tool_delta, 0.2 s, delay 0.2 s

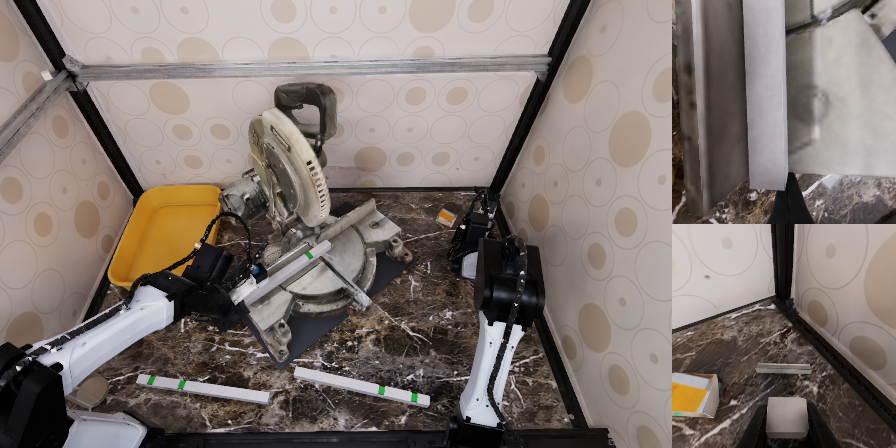R 395 828 671, 46 41 78, 86 1 -52, 25. L -226 780 403, 23 92 33, 63 12 -77, 0. Camera 882, -1 77 64, 100 1 0

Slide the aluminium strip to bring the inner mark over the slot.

R485509526495501502494 L524492499503504500500
